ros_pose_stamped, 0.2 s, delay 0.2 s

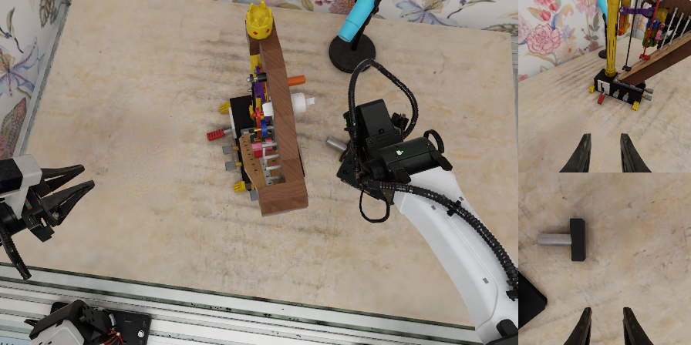R 354 -175 86, 22 -9 -97, -36 -93 0, 29. L 250 289 239, 66 -68 -32, -71 -70 0, 27. Camera 159 1 764, 25 4 -97, 13 -99 -1
right_pose: {position: {x: 0.3544, y: -0.1746, z: 0.0865}, orientation: {x: 0.976, y: -0.184, z: 0.115, w: 0.024}}
right_gripper: {position: 0.0288}
left_pose: {position: {x: 0.2497, y: 0.2894, z: 0.2393}, orientation: {x: 0.748, y: -0.314, z: 0.538, w: 0.227}}
left_gripper: {position: 0.0272}

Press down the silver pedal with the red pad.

right_pose: {position: {x: 0.3414, y: -0.1847, z: 0.1029}, orientation: {x: 0.976, y: -0.180, z: 0.120, w: 0.021}}
left_pose: {position: {x: 0.2496, y: 0.2893, z: 0.2394}, orientation: {x: 0.749, y: -0.314, z: 0.538, w: 0.227}}
left_gripper: {position: 0.0267}
